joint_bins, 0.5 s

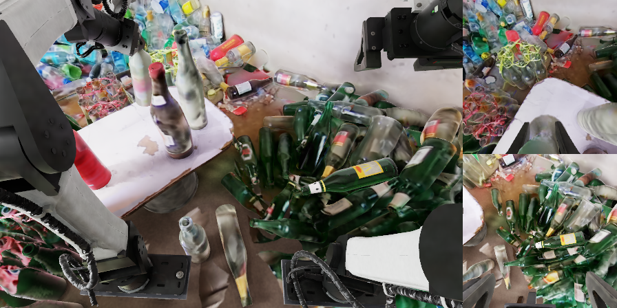R joints -12 77 99 -84 -7 -12, 276 -239 590, 49 1 -87, 3 -100 0, 94. L joints 13 95 86 -36 20 25, 460 251 515, 73 -18 -66, -31 -95 -9, 27. Camera -83 -1 832, 58 3 -81, 4 -100 -1

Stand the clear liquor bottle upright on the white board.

128 128 128 128 128 128 255 123 176 174 110 161 157 0
